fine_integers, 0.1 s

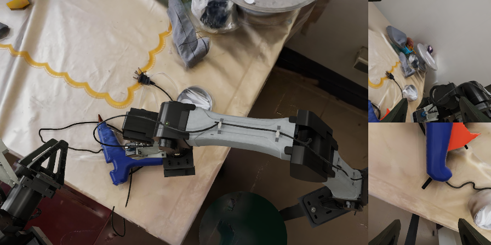R 240 32 99, -3 -3 -100, 95 -32 -1, 78. L 306 253 294, 64 -77 -1, -44 -36 82, 70. Camera 42 103 1055, 27 -11 -96, -39 -92 0
24026,3161,9876,25471,18191,-614,7785,30578,25304,29379,16681,708,9996,6962

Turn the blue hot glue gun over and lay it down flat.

23828,2723,11233,25468,18228,-231,7786,30566,25299,29400,16679,707,9993,6970
